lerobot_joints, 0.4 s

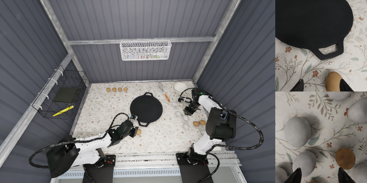R joints -11 97 66 -51 -3 -56, 325 -356 74, 15 3 -99, 70 -71 9, 54. L joints -53 68 22 2 -10 -19, 208 73 79, 57 -47 -67, -55 -83 12, 53. Camera -132 45 890, 64 0 -77, -2 -100 -2
{"right_j1.pos": -10.5, "right_j2.pos": 97.3, "right_j3.pos": 66.0, "right_j4.pos": -50.5, "right_j5.pos": -3.2, "right_j6.pos": -55.7, "right_grip.pos": 58, "left_j1.pos": -53.4, "left_j2.pos": 67.9, "left_j3.pos": 22.4, "left_j4.pos": 2.3, "left_j5.pos": -10.2, "left_j6.pos": -18.6, "left_grip.pos": 57}

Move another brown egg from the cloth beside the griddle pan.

{"right_j1.pos": -17.0, "right_j2.pos": 101.7, "right_j3.pos": 71.4, "right_j4.pos": -50.9, "right_j5.pos": -7.4, "right_j6.pos": -71.9, "right_grip.pos": 58, "left_j1.pos": -62.5, "left_j2.pos": 62.5, "left_j3.pos": 18.2, "left_j4.pos": 0.1, "left_j5.pos": -16.0, "left_j6.pos": -24.9, "left_grip.pos": 57}
